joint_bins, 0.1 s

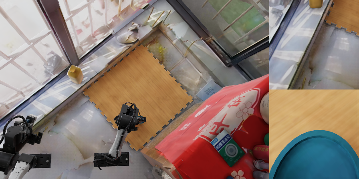R joints -18 141 38 30 37 64, 241 -409 81, 3 -63 -77, -100 -6 1, 93. L joints -15 47 63 -67 6 7, 199 160 502, 58 -26 -77, -41 -91 0, 93. Camera 166 -190 1747, 17 -12 -98, -1 -99 12

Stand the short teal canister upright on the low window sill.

128 128 128 128 128 128 254 129 128 128 128 128 128 255
